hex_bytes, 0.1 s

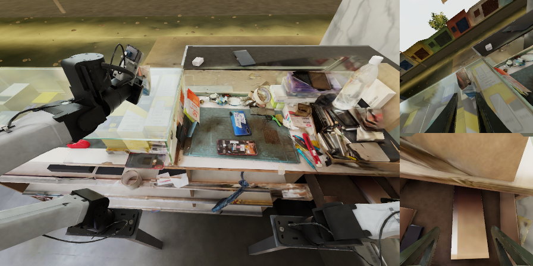R 657 570 171, -9 72 69, 99 0 12, 90. L -208 266 459, 13 19 97, 85 48 -21, 32. Camera 549, -2 77 64, 100 2 0

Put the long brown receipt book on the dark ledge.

7FE7FF81B7FF7FF809056800800800800800800A7C
